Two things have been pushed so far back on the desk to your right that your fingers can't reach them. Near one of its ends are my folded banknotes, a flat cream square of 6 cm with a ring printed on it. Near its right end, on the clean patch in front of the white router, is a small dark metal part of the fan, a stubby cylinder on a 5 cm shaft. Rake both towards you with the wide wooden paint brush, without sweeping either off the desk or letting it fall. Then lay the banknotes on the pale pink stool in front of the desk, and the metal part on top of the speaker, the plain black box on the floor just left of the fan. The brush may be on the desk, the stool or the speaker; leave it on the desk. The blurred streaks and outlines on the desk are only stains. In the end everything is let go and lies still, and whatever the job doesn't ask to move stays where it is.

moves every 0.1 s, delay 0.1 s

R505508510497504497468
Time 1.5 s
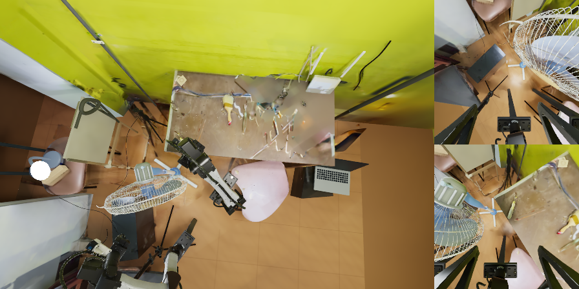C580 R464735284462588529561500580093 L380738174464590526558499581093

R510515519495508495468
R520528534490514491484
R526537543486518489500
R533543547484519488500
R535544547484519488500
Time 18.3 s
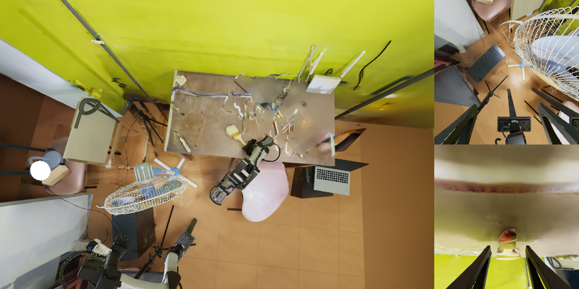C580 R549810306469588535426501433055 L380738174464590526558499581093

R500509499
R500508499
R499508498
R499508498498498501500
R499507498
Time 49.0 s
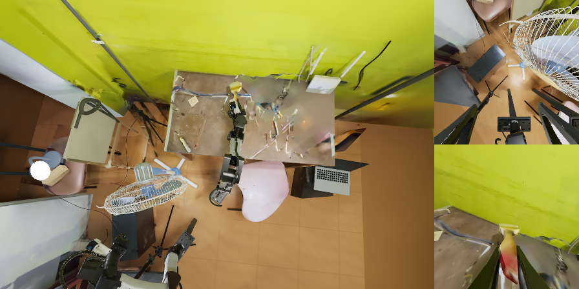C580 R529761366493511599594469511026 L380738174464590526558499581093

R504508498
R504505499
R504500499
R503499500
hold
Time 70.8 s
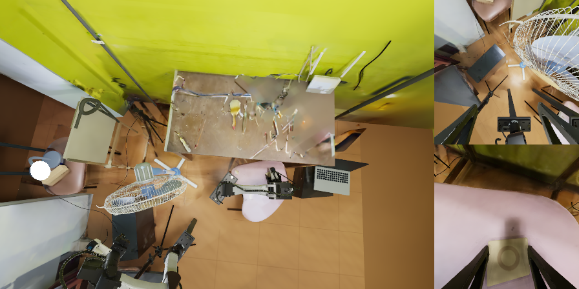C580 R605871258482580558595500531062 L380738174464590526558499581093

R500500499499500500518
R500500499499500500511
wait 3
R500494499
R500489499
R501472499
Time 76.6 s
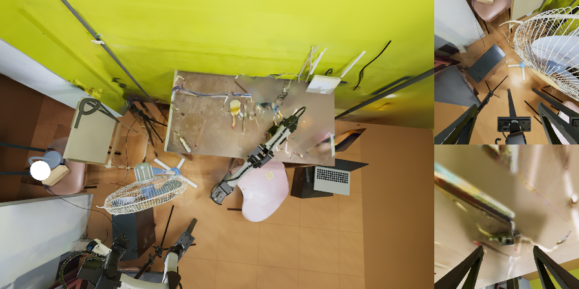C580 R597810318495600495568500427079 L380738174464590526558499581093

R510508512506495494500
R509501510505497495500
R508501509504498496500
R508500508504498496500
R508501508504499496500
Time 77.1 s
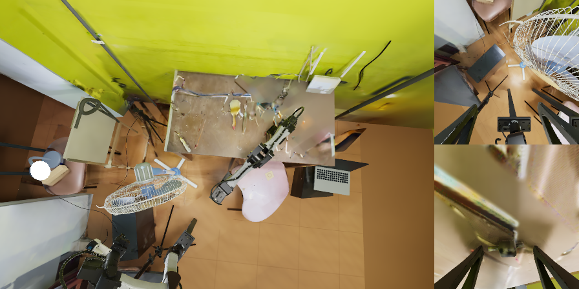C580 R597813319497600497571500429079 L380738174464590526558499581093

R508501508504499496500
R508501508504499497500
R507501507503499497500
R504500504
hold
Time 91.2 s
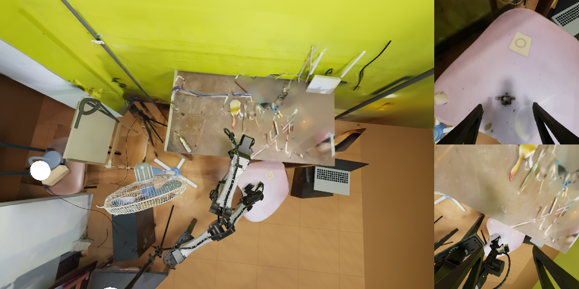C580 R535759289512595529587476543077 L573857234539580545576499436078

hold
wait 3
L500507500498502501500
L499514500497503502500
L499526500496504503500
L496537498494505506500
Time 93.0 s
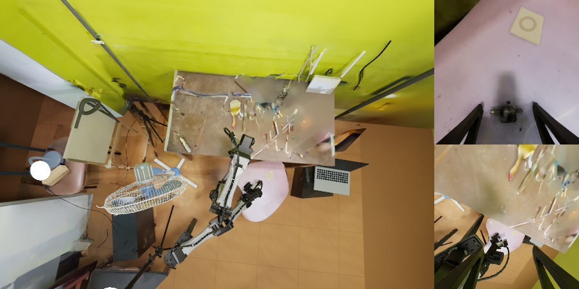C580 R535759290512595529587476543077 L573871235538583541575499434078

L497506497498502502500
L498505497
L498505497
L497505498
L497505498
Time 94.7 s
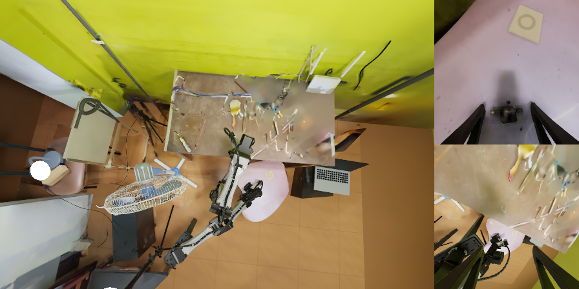C580 R535759290512595529587476543077 L573871235538584540574499432070

L500500499500500500492
L500500499500500500492
L500500499500500500492
L500501499500499500492
L500501499499499500492
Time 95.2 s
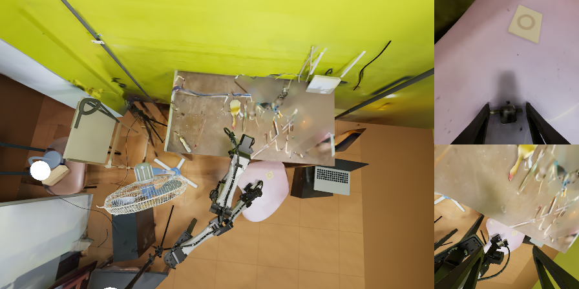C580 R535759290512595529587476543077 L573871235538584540573499432055

L500500499499500500492
L500501499499500500492
L500500499500500500492
L500500499500500500492
L500500500500500500495
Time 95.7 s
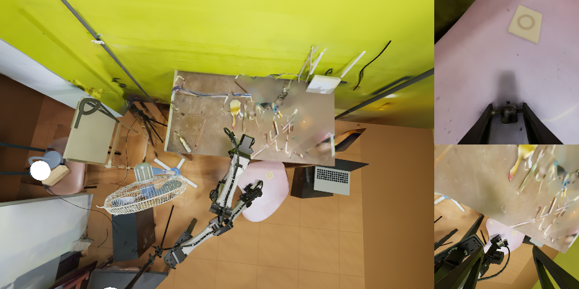C580 R535759290512595529587476543077 L573871235538584540573499432047

L500494499500500500495
L500487499500500500506
L498475495499500501500
L498462491498501502500
L496449479496502505500
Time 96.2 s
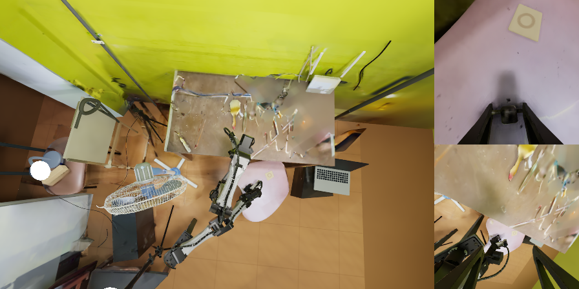C580 R535759290512595529587476543077 L571871234537584539573500432047

L500437472496504505500
L503422463496505504500
L508410458497506502500
L504404459498506500500
L498404463498505498500
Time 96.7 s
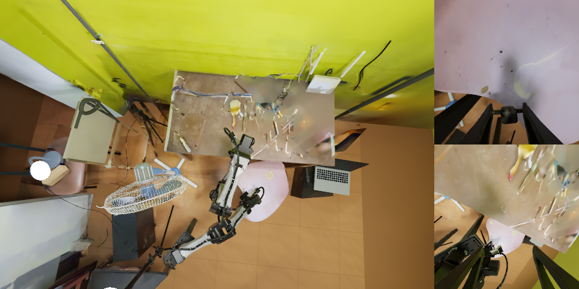C580 R535759290512595529587476543077 L560860216521594525569504428047

L487410467499503498500
L481415469499502498500
L475418473499501497500
L472419474500501496500
L467421477500499495500
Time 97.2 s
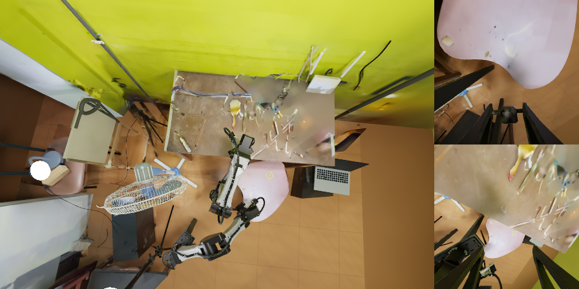C580 R535759290512595529587476543077 L547836200515597518565504424047

L463424481501498494500
L457431486502496492500
L451437490502494492500
L444445497503491491500
L441451503504488490500
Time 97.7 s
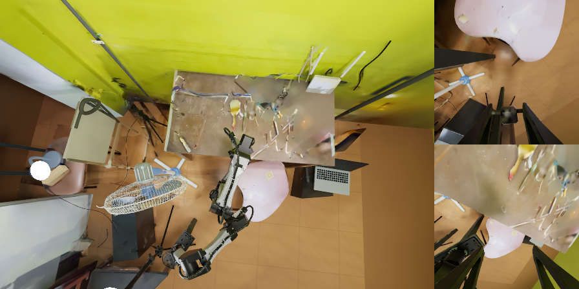C580 R535759290512595529587476543077 L525816190513598515567502425047

L438462507505485489500
L438470510506483489500
L438481514507480490500
L440487518508478489500
L441494521510475490500
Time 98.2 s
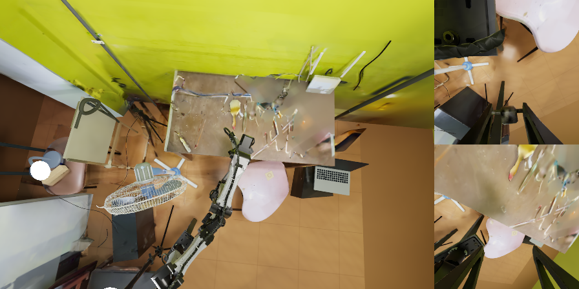C580 R535759290512595529587476543077 L493809190512597519582501443047

L442499522511473490500
L443504522511472492500
L443506522512471493500
L444508521512470495500
L445508519512470496500
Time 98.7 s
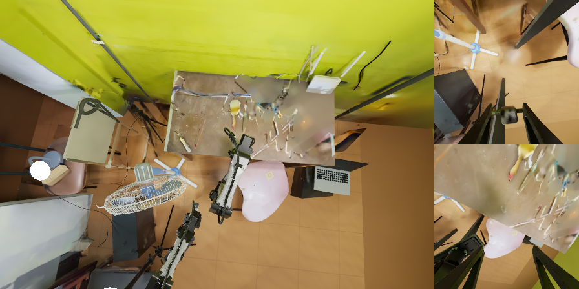C580 R535759290512595529587476543077 L462817191505597523598500480047

L446508517511470498500
L446508515511470499500
L446509511509470501500
L446510506508470502500
L446510504507470503500
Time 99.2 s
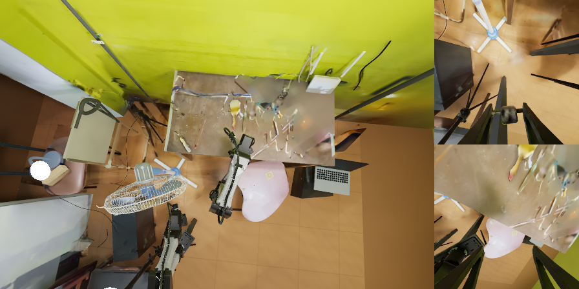C580 R535759290512595529587476543077 L439826188494598521596500526047

L445509503507470504500
L442509502506470505500
L439509501505470506500
L434511501504470506500
L428511505504471508500
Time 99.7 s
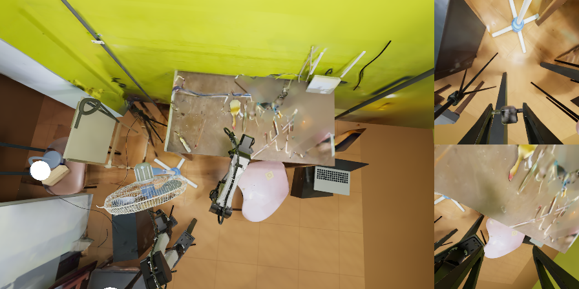C580 R535759290512595529587476543077 L420835179489599509575503566047

L419513509506472510500
L414515509506474511500
L412518508505477511500
L411519508504480512500
L411520508504484513500
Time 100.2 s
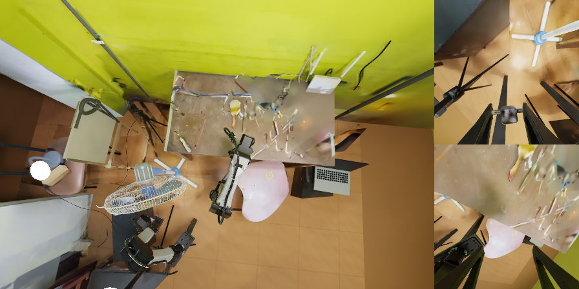C580 R535759290512595529587476543077 L394846175486599501542505591047

L412521506504486513500
L413522506504488513500
L414522506504490514500
L413521509504492515500
L413520510504493515500
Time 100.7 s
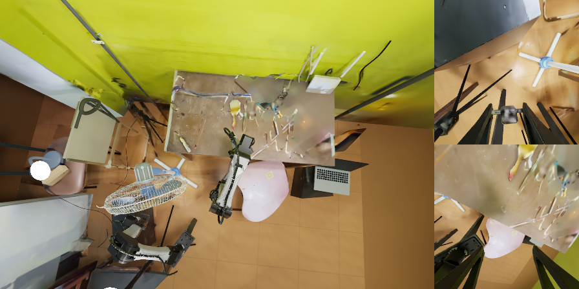C580 R535759290512595529587476543077 L365861176479598500523505597047

L412517512504494516500
L412515513504495517500
L413512516504496518500
L413511518504497518500
L417505523504499518500
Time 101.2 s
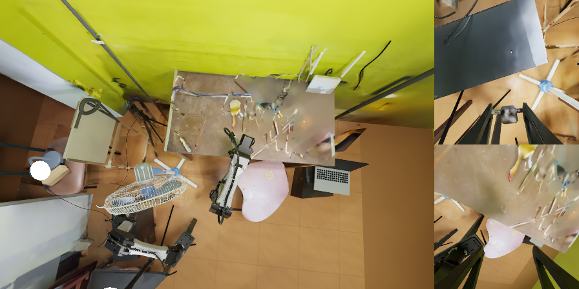C580 R535759290512595529587476543077 L336875181466594503515502599047

L420499526504499518500
L434499523504500516500
L444503520503500514500
L463513512501500510500
L476521508500500507500
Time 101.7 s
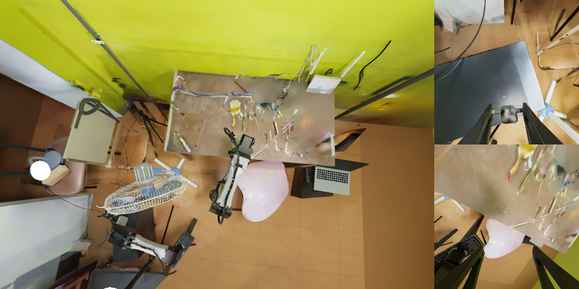C580 R535759290512595529587476543077 L313883189451587509514498599047

L484519504500500506500
L485513504500500506500
L481503505500500507500
L476495507501500508500
L474490508501500509500
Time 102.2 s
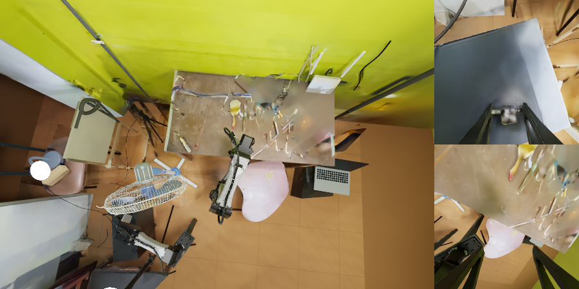C580 R535759290512595529587476543077 L313897189452588508514498599047

L480494506500500507500
L484494504500500506500
L488494503500500505500
L491494502500500504500
L491494502500500504500
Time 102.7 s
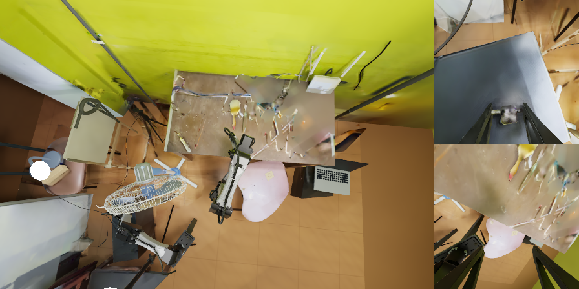C580 R535759290512595529587476543077 L310897190449586509514498599047

L491494502500500504500
L491494502500500504500
L491494502500500504500
L492494502500500503500
L493494502
L494494502
L494494502
L494494502
L494494502
L495495502
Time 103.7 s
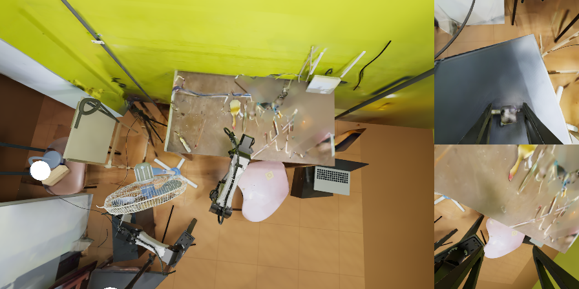C580 R535759290512595529587476543077 L309896190448585508514499599047

L497496501
L497497501
L498497501
L498497501
L498497501
L498498501
L498498501
L498498500
L499498500
L499498501
L499498501
L499498500
L499498500
hold
L499498501
L499498500500500501528
L499498500500500501528
L500499500500500500517
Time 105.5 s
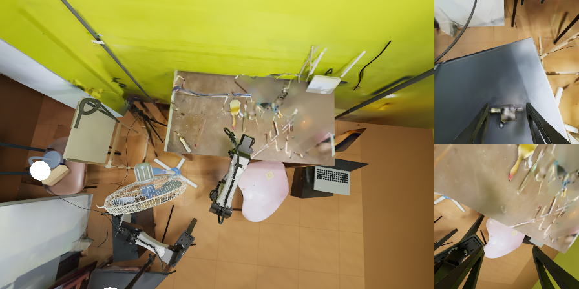C580 R535759290512595529587476543077 L308896191447584509514499599066

hold
hold
hold
L501495500
L500489500
L498474501
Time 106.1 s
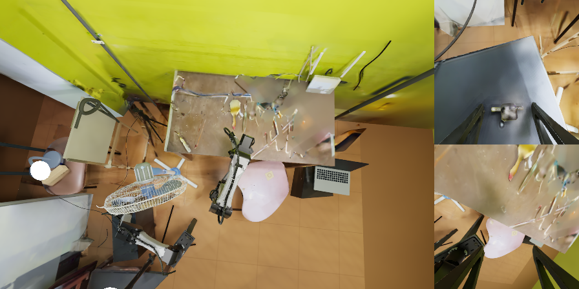C580 R535759290512595529587476543077 L309896190447585508514499599074

L494459503
L489447505501500503500
L485441506502500505500
L486450505502500505500
L490462503501500503500
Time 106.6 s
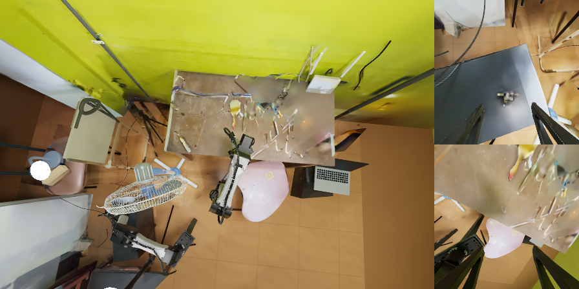C580 R535759290512595529587476543077 L310883190449585508514499599074

L495480502
L500493501
L501498500
hold
L500498500
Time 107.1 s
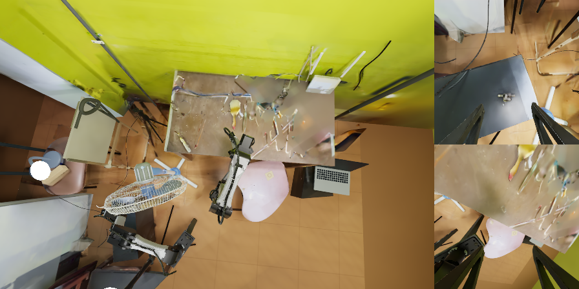C580 R535759290512595529587476543077 L308876191447584508514499599074

L500498500
L500498500
L499498500
L499497500
L498497500
L498496501
L498496501
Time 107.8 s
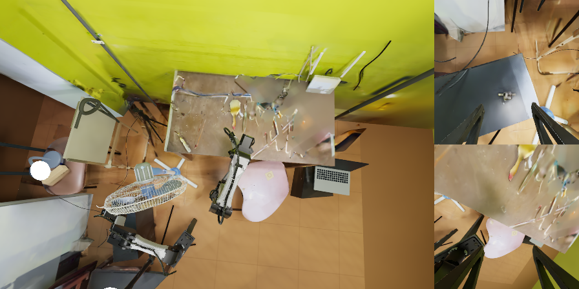C580 R535759290512595529587476543077 L308876190447585508514499599074

L498497501
hold
hold
hold
hold
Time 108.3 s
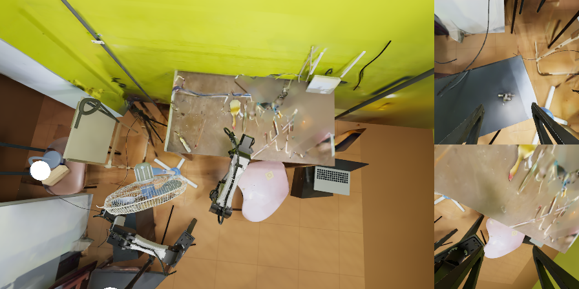C580 R535759290512595529587476543077 L308875191447584508514499599074

hold
hold
hold
hold
hold
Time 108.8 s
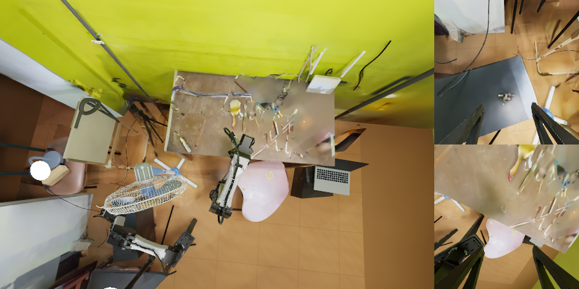C580 R535759290512595529587476543077 L308875191447584508514499599074

hold
hold
hold
hold
hold
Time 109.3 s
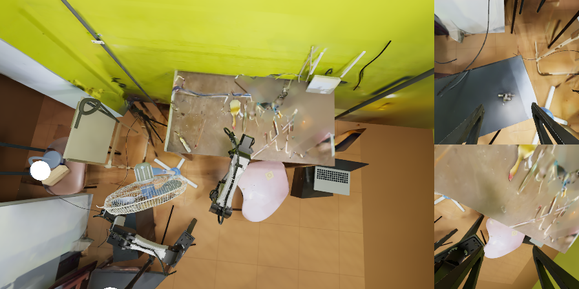C580 R535759290512595529587476543077 L308875191447584508514499599074

done
